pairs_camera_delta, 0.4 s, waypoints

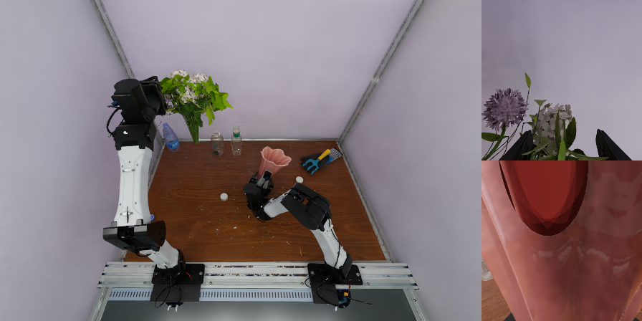R 117 80 972, 32 -65 69, 91 41 -4, 68. L -280 -247 638, -5 -76 64, 0 -64 -76, 53. Camera 891, 0 -63 -78

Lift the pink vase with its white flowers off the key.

R: position x=-73 y=-3 z=-44 rotation rx=+8.4 ry=-24.4 rz=+12.9 grip=-41 | L: position x=+0 y=+0 z=-1 rotation rx=+0.2 ry=+0.2 rz=+0.1 grip=-39
